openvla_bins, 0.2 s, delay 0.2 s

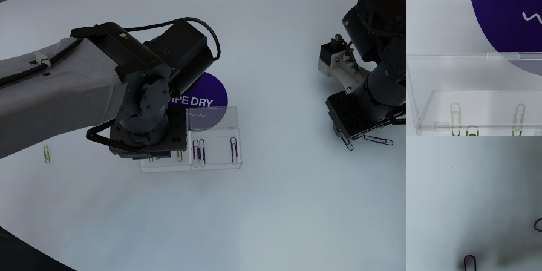R 236 -16 589, -1 33 94, 92 -36 13, 24. L -73 20 563, 1 34 94, 100 -5 1, 7. Camera 567, 0 -36 -93

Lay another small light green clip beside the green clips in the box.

128 127 128 129 127 128 65 128 128 129 129 128 128 8
